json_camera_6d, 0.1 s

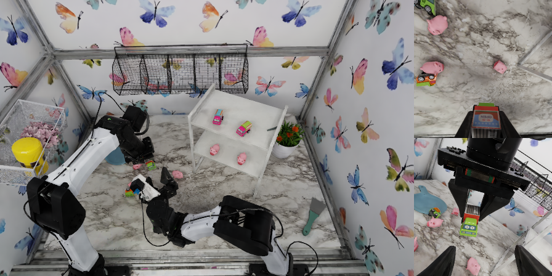R -176 132 797, -24 -74 63, 82 -50 -28, 68. L -220 79 849, 20 46 87, 91 -40 1, 25. Camera 893, 0 -63 -77
{"right": {"position": [-0.176, 0.132, 0.797], "rotation": [-0.526, -0.446, -0.724, 0.816, -0.504, -0.282], "gripper": 0.068}, "left": {"position": [-0.220, 0.079, 0.849], "rotation": [-0.353, -0.792, 0.499, 0.915, -0.404, 0.006], "gripper": 0.025}}

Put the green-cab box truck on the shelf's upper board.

{"right": {"position": [-0.188, 0.137, 0.799], "rotation": [-0.500, -0.440, -0.746, 0.822, -0.513, -0.248], "gripper": 0.069}, "left": {"position": [-0.215, 0.071, 0.839], "rotation": [-0.354, -0.800, 0.485, 0.908, -0.418, -0.026], "gripper": 0.022}}
